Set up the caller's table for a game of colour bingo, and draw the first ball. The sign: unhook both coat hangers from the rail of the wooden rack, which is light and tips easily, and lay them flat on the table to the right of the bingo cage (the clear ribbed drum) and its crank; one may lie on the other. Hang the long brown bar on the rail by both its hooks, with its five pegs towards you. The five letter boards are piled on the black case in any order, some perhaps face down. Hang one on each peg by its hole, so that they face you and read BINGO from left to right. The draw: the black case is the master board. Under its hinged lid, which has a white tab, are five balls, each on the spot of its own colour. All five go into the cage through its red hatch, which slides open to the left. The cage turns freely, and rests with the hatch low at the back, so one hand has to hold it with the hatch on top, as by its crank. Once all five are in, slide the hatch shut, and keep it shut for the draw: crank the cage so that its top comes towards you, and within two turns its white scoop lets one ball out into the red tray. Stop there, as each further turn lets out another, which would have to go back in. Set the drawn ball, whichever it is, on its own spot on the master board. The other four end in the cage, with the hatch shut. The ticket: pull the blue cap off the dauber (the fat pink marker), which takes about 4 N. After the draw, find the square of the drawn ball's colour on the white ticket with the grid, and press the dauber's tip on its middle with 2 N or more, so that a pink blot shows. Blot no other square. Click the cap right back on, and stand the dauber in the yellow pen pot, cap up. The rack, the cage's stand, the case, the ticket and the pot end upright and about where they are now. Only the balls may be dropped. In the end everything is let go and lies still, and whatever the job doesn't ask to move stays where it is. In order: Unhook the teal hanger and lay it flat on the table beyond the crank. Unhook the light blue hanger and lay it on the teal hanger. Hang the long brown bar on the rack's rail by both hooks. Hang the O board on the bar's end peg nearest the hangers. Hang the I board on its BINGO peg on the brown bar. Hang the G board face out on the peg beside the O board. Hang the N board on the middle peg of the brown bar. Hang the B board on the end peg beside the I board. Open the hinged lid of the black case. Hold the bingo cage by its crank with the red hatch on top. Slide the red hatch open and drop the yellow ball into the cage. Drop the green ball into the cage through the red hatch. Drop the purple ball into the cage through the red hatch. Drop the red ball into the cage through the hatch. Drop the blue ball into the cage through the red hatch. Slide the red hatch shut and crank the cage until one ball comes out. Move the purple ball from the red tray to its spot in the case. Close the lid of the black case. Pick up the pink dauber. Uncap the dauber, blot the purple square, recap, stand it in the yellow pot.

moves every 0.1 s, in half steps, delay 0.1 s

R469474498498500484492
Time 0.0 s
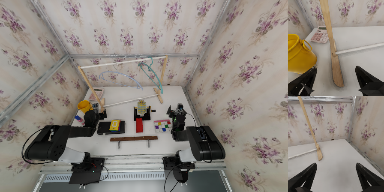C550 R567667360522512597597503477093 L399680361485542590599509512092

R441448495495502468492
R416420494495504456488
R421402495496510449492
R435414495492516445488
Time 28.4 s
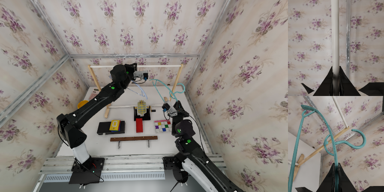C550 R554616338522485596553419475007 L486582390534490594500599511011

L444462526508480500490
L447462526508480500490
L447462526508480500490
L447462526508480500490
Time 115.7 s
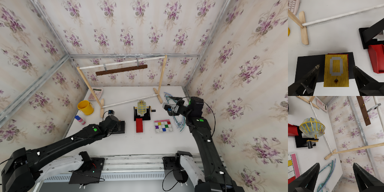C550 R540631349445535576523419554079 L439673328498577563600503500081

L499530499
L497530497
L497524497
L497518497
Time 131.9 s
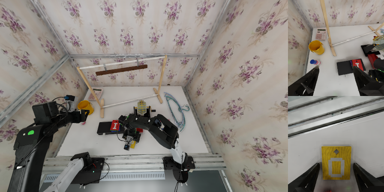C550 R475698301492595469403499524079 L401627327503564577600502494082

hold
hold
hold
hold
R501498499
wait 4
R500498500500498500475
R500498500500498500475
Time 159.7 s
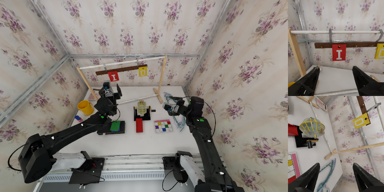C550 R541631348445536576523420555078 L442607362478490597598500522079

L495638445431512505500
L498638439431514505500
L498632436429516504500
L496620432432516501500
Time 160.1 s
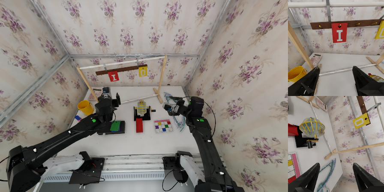C550 R541631348445536576523420555078 L441621355484518597599505515079

L493606429435514498500
L495600425436514497500
L493600424436514497500
L493598421436514497500
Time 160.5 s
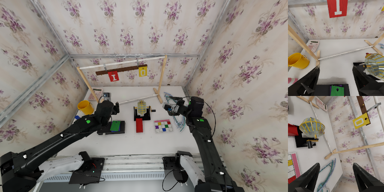C550 R541631348445536576523420555078 L440633347491542590600507507079

L490596421436514497500
L489592425441512498500
L489592428443512498500
L488592444453508496500
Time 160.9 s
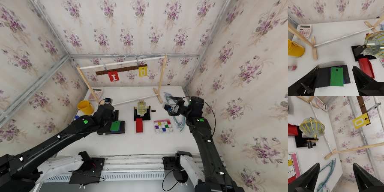C550 R541631348445536576523420555078 L440647336499568573600505496079

L488594455462506499500
L488588463470504502500
L491576475479502502500
L493562487487500502500
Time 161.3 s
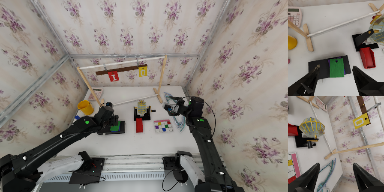C550 R541631348445536576523420555078 L440657331503578562600503492079

L494554497492498500500
L494546500494498500500
L496542501
L494540500
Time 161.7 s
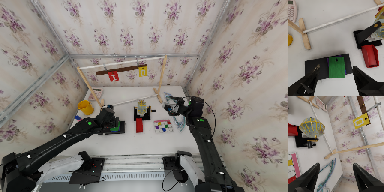C550 R541631348445536576523420555078 L439663330504580559600502491079

L494540500494498503500
L493540499494498503500
L493540499493498504500
L491534497493498504500
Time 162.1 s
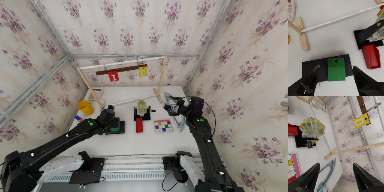C550 R541631348445536576523420555078 L440666331504580560600501491079

L491528497494498506500
L490526493496498504500
L490526493494498506500
L489526492494498506500
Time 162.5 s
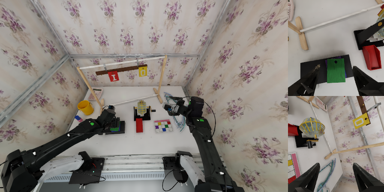C550 R541631348445536576523420555078 L440667332504580560600501491079

L490522493494498506500
L490520493496498504500
L493514496
L493506499
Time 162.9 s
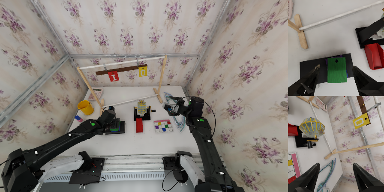C550 R541631348445536576523420555079 L439670331503581558600502491079

hold
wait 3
L501518504
L506532506500498500500
L506536506
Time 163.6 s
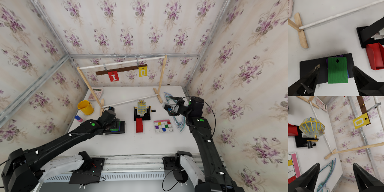C550 R541631348445536576523420555079 L439671331502582558600503492079

L507532507
L510522507
L510520507503498497500
L509516506
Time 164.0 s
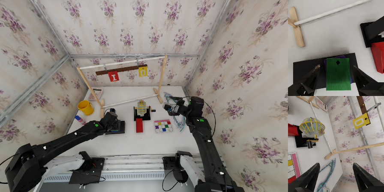C550 R541631348445536576523420555079 L439677331501582557600504493079

L509512506
L506512503
L504516501
L506518500
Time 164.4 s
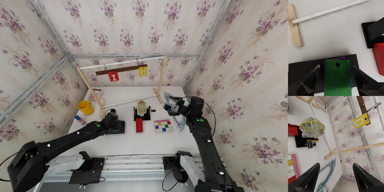C550 R541631348445536576523420555079 L439680331501582557600503494079

L506512500
L507504501
L506500503
L506500500
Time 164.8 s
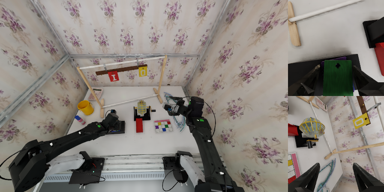C550 R541631348445536576523420555079 L439682332501582557600503494079

L504500499
L503502497
hold
L501502499500500500476
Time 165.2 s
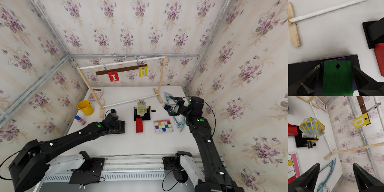C550 R541631348445536576523420555079 L439682332501582557600502494079

L501500499500500500476
L501500499500500500487
L501500499500502500492
L501500499500502500492
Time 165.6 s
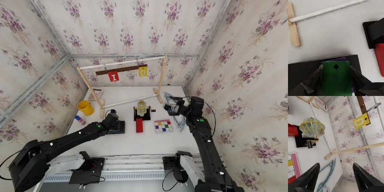C550 R541631348445536576523420555079 L439682332501582558600502495064

L501500499500502500492
R489492495495496514500 L501480499
R479482488488492527500 L501460499
R467474482482488538500 L504430499
R463468481482486544500 L509402503504504496490
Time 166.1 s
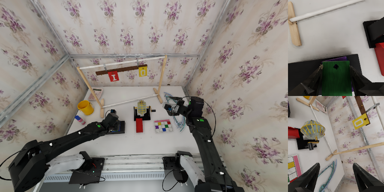C550 R539631348443535574527423557079 L439681331500582557600503495064

R469468483485488538500 L509408503506504494490
R466464484484488540500 L511414500505510486490
R463462481482486544500 L517420494504516482490
R459456477479484550500 L530412495508524472490
